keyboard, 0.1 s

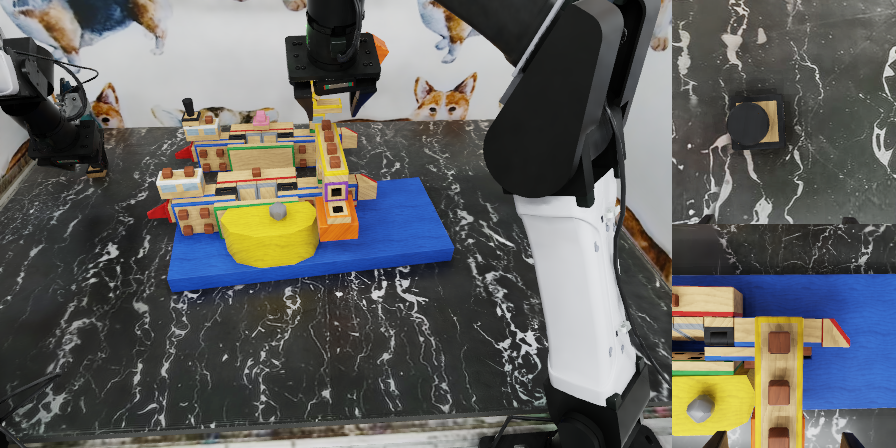R -6 262 515, -5 94 35, 99 0 14, 51. L -459 449 667, -4 88 47, 99 -1 11, 55. Camera 505, 0 67 74, 100 0 0

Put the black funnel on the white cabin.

L> a1 f1
